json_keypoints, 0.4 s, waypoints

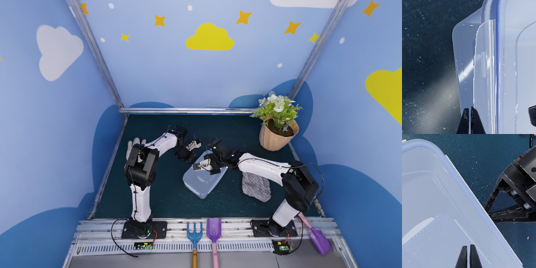R 277 28 101, 24 56 -79, 89 21 42, 0. L 320 77 63, -15 -56 -82, -59 -61 53, 0. Camera -136 69 885, 63 -3 -78, -2 -100 3
{"right": {"points": [248.3, -39.7, 196.0, 268.5, 25.9, 97.1, 286.2, 30.0, 105.4]}, "left": {"points": [338.6, 144.3, 160.9, 314.3, 71.2, 68.3, 326.1, 83.4, 57.7]}}

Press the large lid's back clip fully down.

{"right": {"points": [242.5, -46.6, 178.4, 257.2, 11.3, 73.9, 275.3, 16.0, 81.0]}, "left": {"points": [328.5, 136.5, 141.3, 293.1, 62.0, 53.5, 304.4, 73.5, 41.6]}}
